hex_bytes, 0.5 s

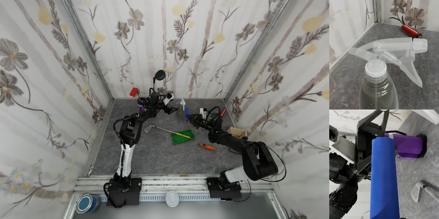R 174 688 490, -79 17 59, 24 97 4, 24. L 82 714 630, 91 26 32, 33 2 -94, 96. Camera 897, 1 78 63, 100 -1 0

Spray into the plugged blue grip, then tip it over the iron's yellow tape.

8048058017F78057F3FFF8008008007FA7F77F6013
